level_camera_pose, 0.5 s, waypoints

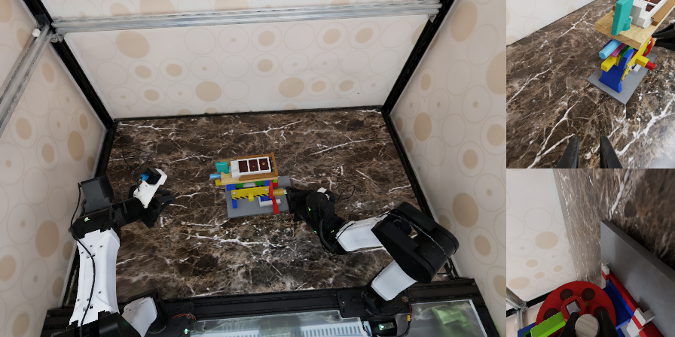R 117 851 458, -43 40 81, -1 90 -44, 15. L -233 726 376, 59 53 61, 72 0 -69, 19. Camera 927, 0 84 54, 100 0 0
R529713365457540581499590456015 L442681344559553561572500431019

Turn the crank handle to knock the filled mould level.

R524705363450532581494591460013 L442682344559552561572500430019
